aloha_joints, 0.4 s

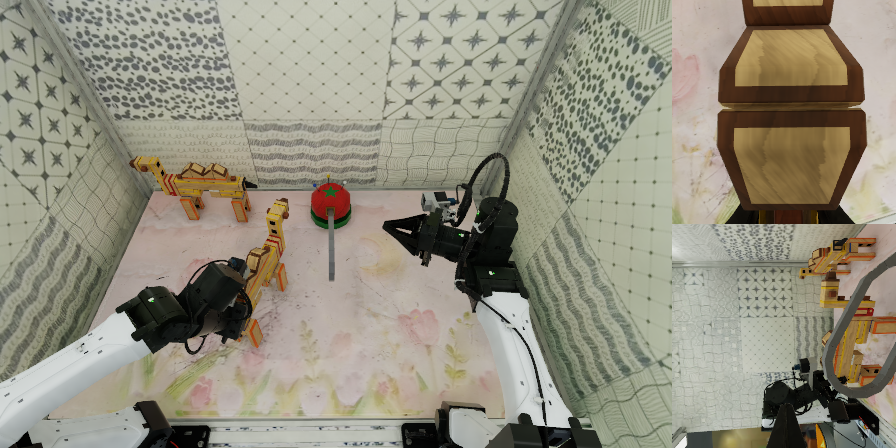R joints -4 65 58 -1 -71 81, 305 -170 356, 40 92 -6, -2 -6 -100, 0. L joints -46 65 59 -57 -15 -24, 219 146 170, 47 -14 -87, -30 -95 -1, 31. Camera -107 -68 869, 63 0 -77, -1 -100 0
[-0.800, 1.137, 1.037, -0.999, -0.261, -0.425, 0.34, -0.077, 1.132, 1.013, -0.020, -1.244, 1.412, 0.00]

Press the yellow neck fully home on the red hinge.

[-0.789, 1.114, 0.982, -0.936, -0.215, -0.416, 0.00, -0.076, 1.137, 1.015, -0.030, -1.258, 1.386, 0.00]
